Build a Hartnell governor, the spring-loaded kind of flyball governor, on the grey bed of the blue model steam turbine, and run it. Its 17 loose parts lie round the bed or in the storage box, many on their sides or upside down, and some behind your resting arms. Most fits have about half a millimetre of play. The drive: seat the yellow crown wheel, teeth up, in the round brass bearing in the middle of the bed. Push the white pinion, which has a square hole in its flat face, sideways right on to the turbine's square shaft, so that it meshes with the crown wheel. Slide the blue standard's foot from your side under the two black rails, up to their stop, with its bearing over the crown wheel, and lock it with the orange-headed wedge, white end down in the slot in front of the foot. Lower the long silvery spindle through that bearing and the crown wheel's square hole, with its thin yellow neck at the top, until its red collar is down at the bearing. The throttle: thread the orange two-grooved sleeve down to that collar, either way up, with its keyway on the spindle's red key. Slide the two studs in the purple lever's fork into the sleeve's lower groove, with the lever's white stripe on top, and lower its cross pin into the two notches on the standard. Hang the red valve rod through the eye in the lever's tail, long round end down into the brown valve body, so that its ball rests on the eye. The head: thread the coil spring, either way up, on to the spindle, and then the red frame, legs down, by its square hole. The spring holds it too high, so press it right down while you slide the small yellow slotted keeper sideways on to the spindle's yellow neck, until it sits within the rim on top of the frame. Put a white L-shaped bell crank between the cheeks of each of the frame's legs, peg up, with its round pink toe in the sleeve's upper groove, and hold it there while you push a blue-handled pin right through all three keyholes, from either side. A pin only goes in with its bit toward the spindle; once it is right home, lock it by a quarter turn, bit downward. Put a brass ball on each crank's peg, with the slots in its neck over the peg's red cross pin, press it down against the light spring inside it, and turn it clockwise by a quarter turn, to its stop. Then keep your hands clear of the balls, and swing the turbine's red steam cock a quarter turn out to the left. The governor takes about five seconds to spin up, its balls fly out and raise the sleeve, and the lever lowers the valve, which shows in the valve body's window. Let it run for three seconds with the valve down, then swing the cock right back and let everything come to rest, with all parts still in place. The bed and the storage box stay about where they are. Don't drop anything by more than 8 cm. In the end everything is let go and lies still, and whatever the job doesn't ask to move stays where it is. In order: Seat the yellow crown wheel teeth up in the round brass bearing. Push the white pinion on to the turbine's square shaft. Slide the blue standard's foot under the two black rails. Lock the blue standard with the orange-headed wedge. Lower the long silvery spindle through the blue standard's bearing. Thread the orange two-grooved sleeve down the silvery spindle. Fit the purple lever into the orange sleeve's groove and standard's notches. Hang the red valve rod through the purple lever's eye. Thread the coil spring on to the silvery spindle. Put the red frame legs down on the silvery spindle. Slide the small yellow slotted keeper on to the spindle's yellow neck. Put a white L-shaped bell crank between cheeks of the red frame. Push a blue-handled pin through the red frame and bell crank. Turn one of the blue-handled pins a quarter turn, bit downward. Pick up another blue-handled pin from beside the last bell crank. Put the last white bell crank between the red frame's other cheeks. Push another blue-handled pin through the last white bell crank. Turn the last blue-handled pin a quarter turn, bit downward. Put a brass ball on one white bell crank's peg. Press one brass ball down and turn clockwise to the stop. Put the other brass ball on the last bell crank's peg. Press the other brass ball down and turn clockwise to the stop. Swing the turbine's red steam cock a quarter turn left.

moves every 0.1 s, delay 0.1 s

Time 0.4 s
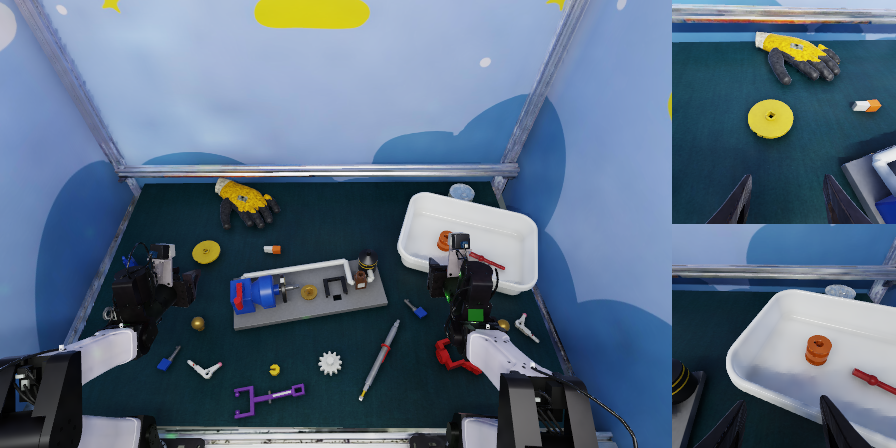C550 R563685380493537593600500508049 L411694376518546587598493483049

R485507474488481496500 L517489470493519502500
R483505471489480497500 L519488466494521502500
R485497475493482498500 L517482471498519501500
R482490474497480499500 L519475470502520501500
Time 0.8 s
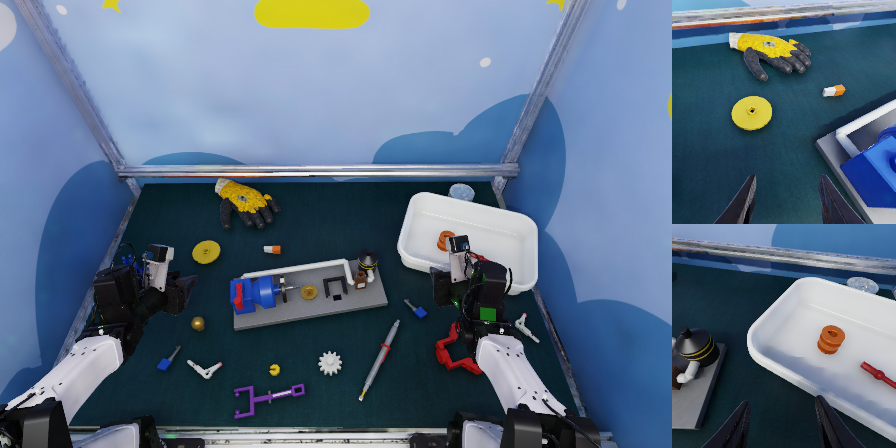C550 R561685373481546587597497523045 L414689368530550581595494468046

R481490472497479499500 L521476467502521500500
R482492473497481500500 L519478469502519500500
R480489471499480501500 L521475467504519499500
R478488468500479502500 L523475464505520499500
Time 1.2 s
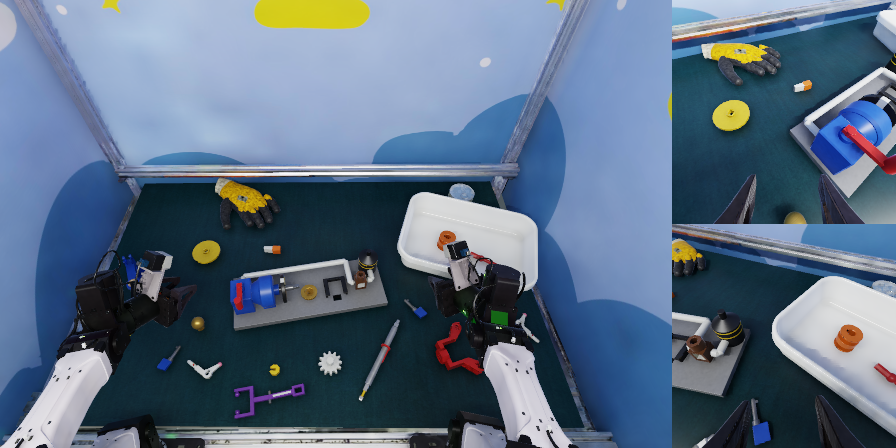C550 R558682366469548582593497538045 L418684359543549576588496453046

R479489469500480502500 L521477465505518498500
R477486468502480503500 L522476464506519497500
R478486468502480504500 L522477466506518497500
R479486469502482505500 L521478467506517497500
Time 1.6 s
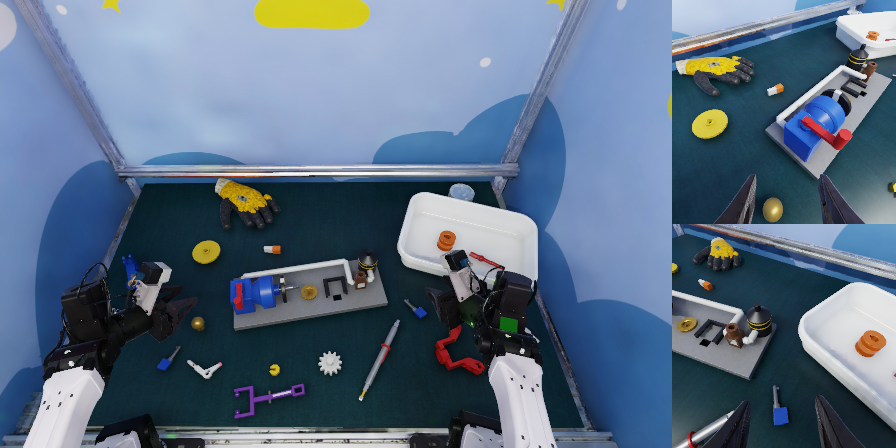C550 R554680358456547576586497552045 L423678349554545571580497440046

R481488475502485504500 L518480474506514497500
R482488477502486505500 L512485483504510497500
R484488479503488505500 L508488490503507498500
R486487481503489505500 L505489495502505499500
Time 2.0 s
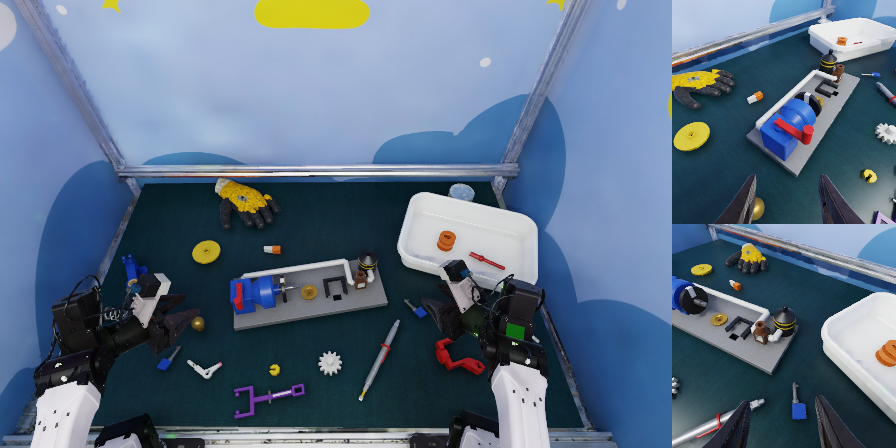C550 R551677351446545571579498561045 L427675343562541567573499432046

R486487483503490504500 L504489497503503499500
R487489485503491504500 L503489498503503499500
R489489486503492504500 L503490498503502499500
R490489487503493504500 L502491499502502499500
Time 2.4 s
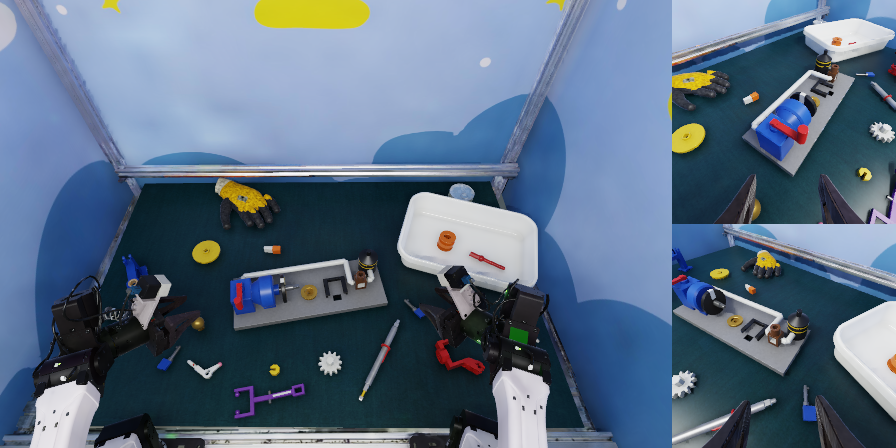C550 R548675348440542568575498566045 L428674342564540566572499431046

R490490487502493504500 L502493499
R490490488502493504500 L501496499
R492491491501494503500
R494492493501496503500
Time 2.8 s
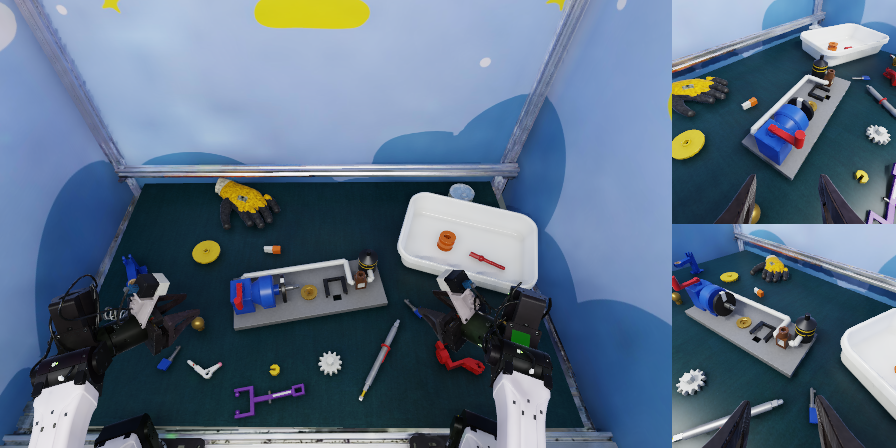C550 R547674345437540567572498569045 L429672342565539565571499429046

R494492494501497503500
R495493495501497502500
R495494495501497503500
R496495496501498502500
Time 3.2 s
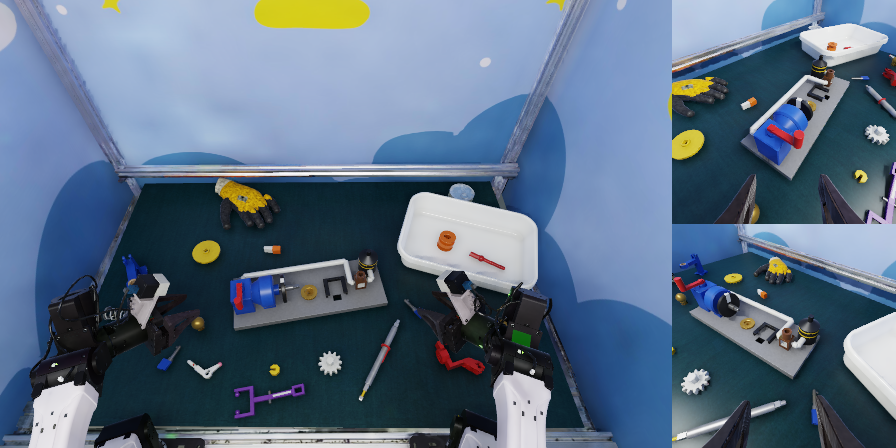C550 R546673345436539566571499570045 L429672341565539565571499429046

R498496497
R499498499
hold
hold
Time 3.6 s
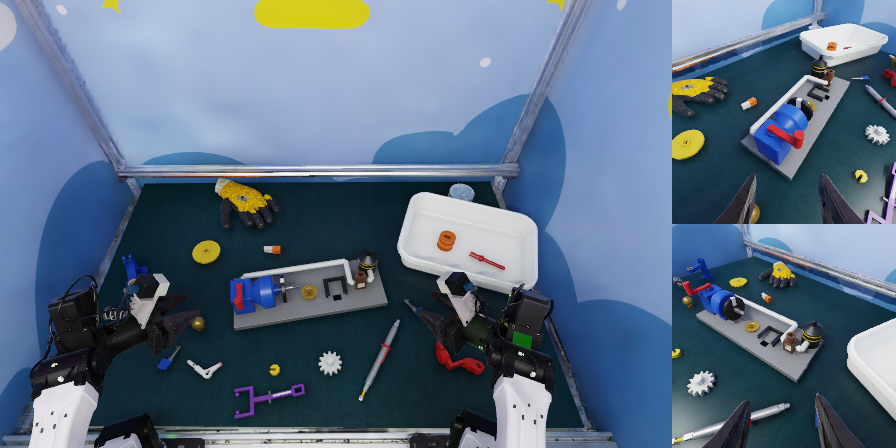C550 R545672344434537565570499571045 L429672341565539565571499429046

hold
hold
L495505511495495501540
L491510521489490502540
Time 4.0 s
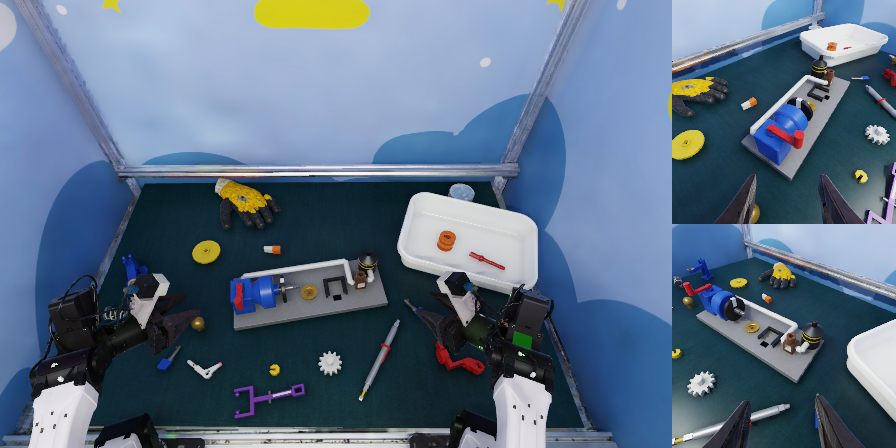C550 R545672344434537565570499572045 L429672342565539565571499430054

L487515530484485502533
L484517534482481503512
L481517536483478503507
L479517538485476504500
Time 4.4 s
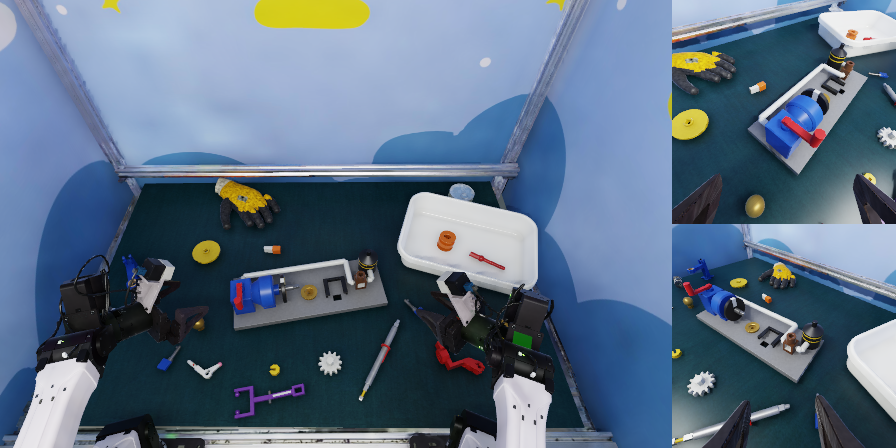C550 R545672344434537565570499572045 L426677349558551564578489438096

L479517539487475505500
L479516539488474505500
L479516540489473505500
L479515541491472505500
